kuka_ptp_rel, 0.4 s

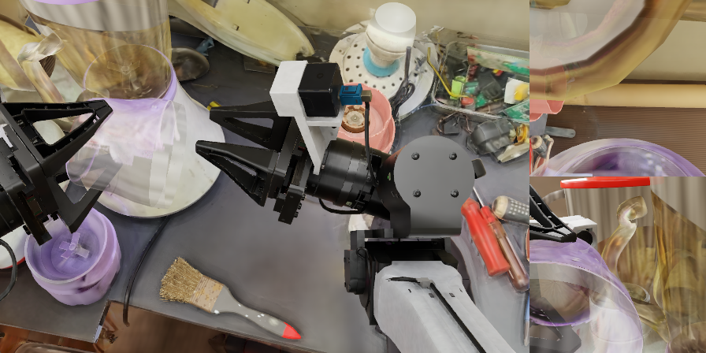R joints 9 99 50 68 -72 23, 356 76 275, 14 98 11, 99 -13 -8, 36. L joints 35 71 53 -14 74 -56, 330 173 281, 74 -65 -15, 7 -14 99, 80. Camera 123 -1 666, 45 6 -89, 14 -99 0

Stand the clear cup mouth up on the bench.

R: PTP_REL {A1 2.08, A2 0.78, A3 1.82, A4 -2.18, A5 2.06, A6 -1.08}
R: GRIP(36.2)
L: GRIP(74.0)
